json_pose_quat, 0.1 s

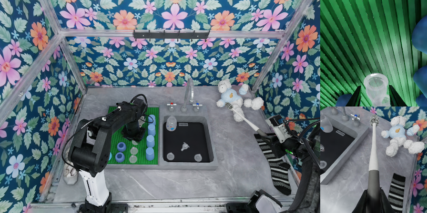R 231 -355 240, 72 22 -65, 44 -88 19, 19. L 311 198 67, -2 0 -100, -34 -94 0, 41. Camera -116 86 856, 63 -2 -77, -1 -100 1
{"right": {"position": [0.231, -0.355, 0.240], "rotation": [0.009, -0.875, -0.248, -0.416], "gripper": 0.019}, "left": {"position": [0.311, 0.198, 0.067], "rotation": [0.000, 0.985, -0.171, -0.008], "gripper": 0.041}}

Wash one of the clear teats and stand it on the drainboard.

{"right": {"gripper": 0.000}, "left": {"position": [0.310, 0.198, 0.076], "rotation": [0.000, 0.982, -0.187, -0.008], "gripper": 0.042}}
